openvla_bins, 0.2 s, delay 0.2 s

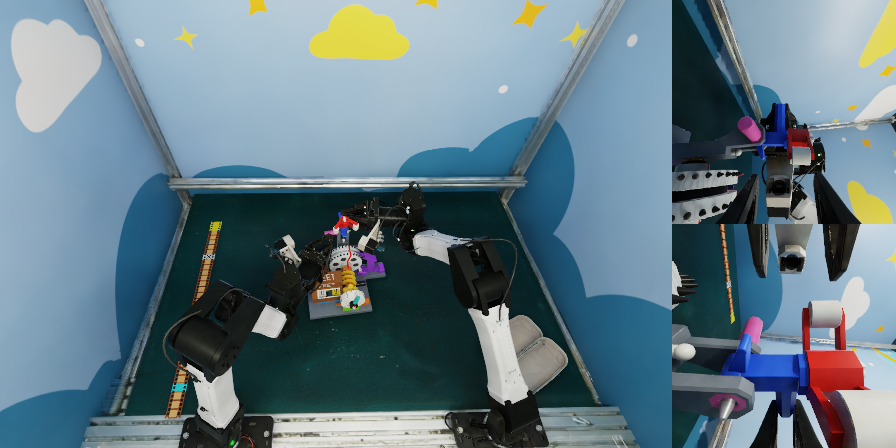R 24 -27 946, -100 -7 -1, 4 -54 -84, 12. L -20 50 885, 49 -70 51, 5 -57 -82, 41. Camera 906, 2 -63 -78

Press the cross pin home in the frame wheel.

128 128 128 128 128 128 0 128 128 127 128 129 127 117
